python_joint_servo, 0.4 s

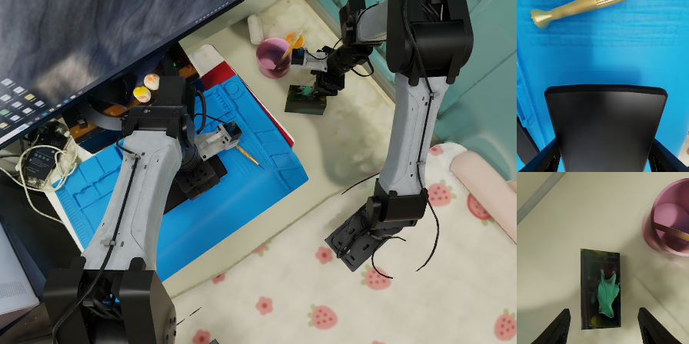R joints -36 135 75 -27 -24 -80, 358 -428 52, 29 30 -91, 70 -71 -1, 66. L joints -41 125 100 -64 0 54, 318 -26 202, 1 -1 -100, -100 10 -1, 79. Camera 97 -11 868, 20 -17 -97, -65 -76 0
right.servo_j([-0.636, 2.352, 1.303, -0.463, -0.415, -1.405])
right.gripper.move(0.066)
left.servo_j([-0.712, 2.176, 1.741, -1.123, 0.000, 0.948])
left.gripper.move(0.079)

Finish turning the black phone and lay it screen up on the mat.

right.servo_j([-0.636, 2.356, 1.310, -0.471, -0.415, -1.405])
right.gripper.move(0.065)
left.servo_j([-0.712, 2.197, 1.737, -1.117, 0.006, 0.948])
left.gripper.move(0.065)
